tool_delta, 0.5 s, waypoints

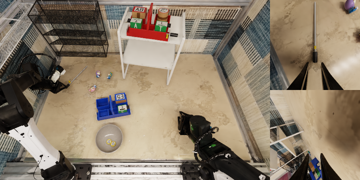R 229 683 255, -14 58 81, -13 80 -59, 30. L -448 705 457, 27 85 46, 86 -1 -50, 28. Camera 744, -1 86 52, 100 1 0

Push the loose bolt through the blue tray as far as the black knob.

R500500500 L497500527501499499501
